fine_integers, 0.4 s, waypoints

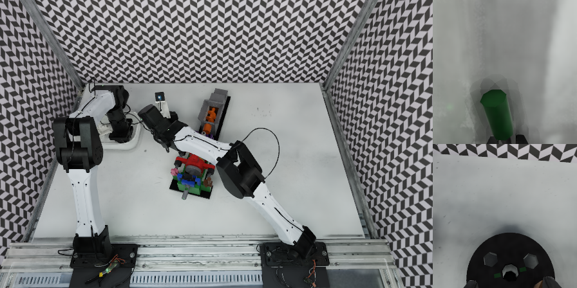R 483 145 100, 84 14 -53, 16 -99 -1, 43. L 411 303 17, -18 -1 -98, 98 -1 -18, 11. Camera -119 -39 880, 52 -1 -85, -1 -100 1
48262,14550,9966,-26708,-2036,-14737,4339,41111,30257,1726,-21453,-21197,2065,1115

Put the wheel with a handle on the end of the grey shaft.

48272,14535,9955,-26716,-2029,-14752,4412,42910,30259,1746,-22230,-21959,320,1128
